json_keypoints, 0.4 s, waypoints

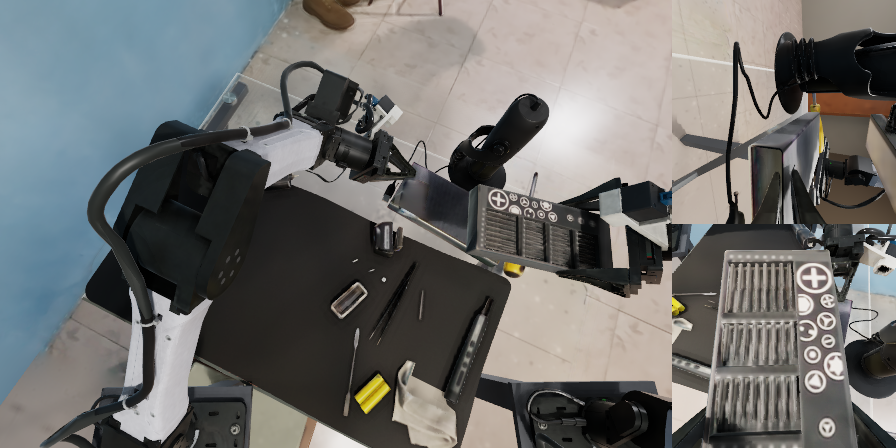R 243 -230 150, 17 76 -63, 98 -21 0, 89. L 400 -53 35, -17 -91 -38, -20 -34 92, 6. Camera 118 85 587, 32 -2 -95, -1 -100 2
{"right": {"points": [223.2, -321.4, 225.2, 189.6, -218.5, 150.0, 296.5, -241.9, 149.8]}, "left": {"points": [420.0, 56.3, 80.3, 397.4, -57.6, 47.2, 402.8, -48.5, 22.9]}}

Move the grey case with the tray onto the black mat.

{"right": {"points": [223.8, -321.6, 224.5, 210.1, -222.7, 149.5, 277.2, -237.4, 149.5]}, "left": {"points": [424.4, 59.4, 84.1, 398.7, -55.6, 59.6, 401.5, -50.5, 40.5]}}
